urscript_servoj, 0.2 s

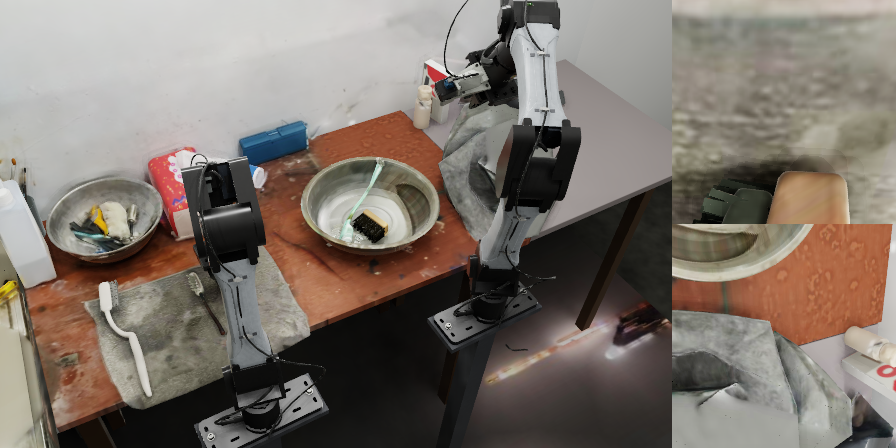R joints -32 78 98 -86 -17 -117, 253 -330 309, 48 5 -87, 87 -4 48, 21. L joints -11 103 63 -53 0 -11, 291 172 30, -4 1 -100, -1 -100 -1, 38. Camera -526 374 1007, 62 -33 -71, -47 -88 0
servoj([-0.5550, 1.3548, 1.7072, -1.5059, -0.2964, -2.0337]) # right
rq_move(197) # right
servoj([-0.2001, 1.8014, 1.1069, -0.9181, -0.0007, -0.1917]) # left
rq_move(149) # left

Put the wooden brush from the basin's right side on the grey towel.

servoj([-0.2010, 1.8067, 1.1037, -0.9180, -0.0114, -0.1931]) # left
rq_move(160) # left
